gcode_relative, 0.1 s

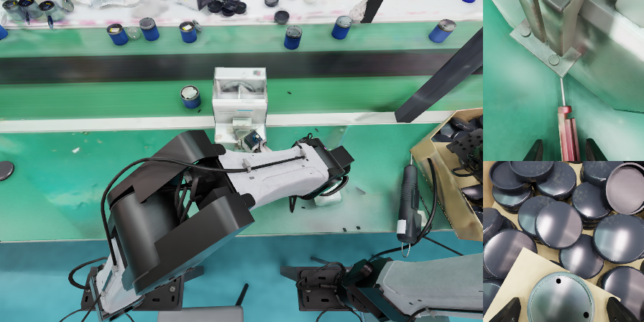R 270 -564 68, 25 -60 -76, -92 -39 1, 76. L 263 -52 17, 43 36 -83, 63 -77 -1, 37. Camera 59 -4 558, 40 0 -92, 0 -100 0

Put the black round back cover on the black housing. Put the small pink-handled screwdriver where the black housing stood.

T1 G91 G1 X0.0 Y0.0 Z0.0 A0.0 B0.0 C0.0 S76.0
T2 G91 G1 X0.0 Y0.0 Z0.0 A0.0 B0.0 C0.0 S36.1
